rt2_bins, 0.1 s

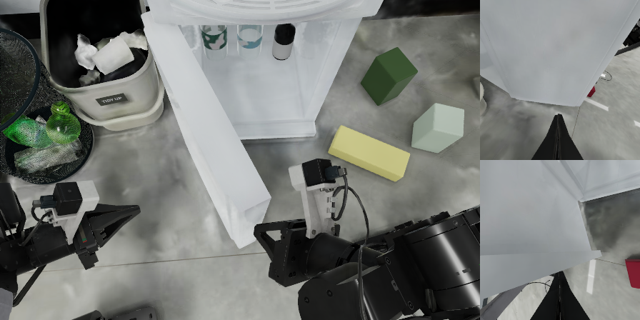R 81 -16 276, 57 52 -64, -3 -76 -65, 0. L 176 169 223, 18 -94 -29, -96 -23 16, 0. Camera 24 34 745, 34 -10 -94, -28 -96 0

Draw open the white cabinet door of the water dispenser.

0 126 140 126 126 127 127 255 128 128 128 128 128 128 255
